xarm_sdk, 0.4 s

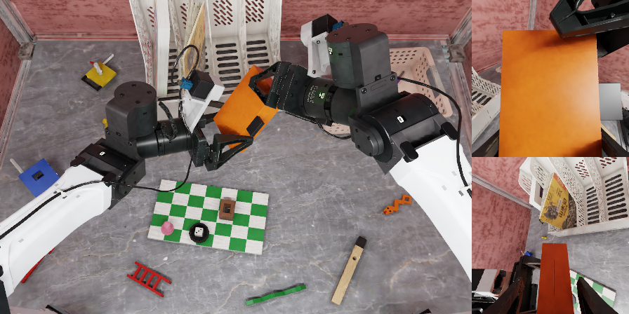R 379 -51 317, 54 64 -55, 15 -71 -68, 60. L 349 3 247, 34 -90 -26, -88 -40 25, 80. Camera 12 -6 847, 42 1 -91, 2 -100 -1
right.set_servo_cartesian([378.7, -51.2, 317.3, -128.8, -28.8, -19.0])
right.set_gripper_position(537)
left.set_servo_cartesian([349.0, 2.8, 247.5, 136.7, -69.0, -24.2])
left.set_gripper_position(723)

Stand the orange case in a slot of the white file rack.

right.set_servo_cartesian([385.0, -48.4, 310.1, -129.5, -28.8, -19.8])
right.set_gripper_position(541)
left.set_servo_cartesian([349.1, 2.8, 247.6, 136.7, -69.0, -24.2])
left.set_gripper_position(354)
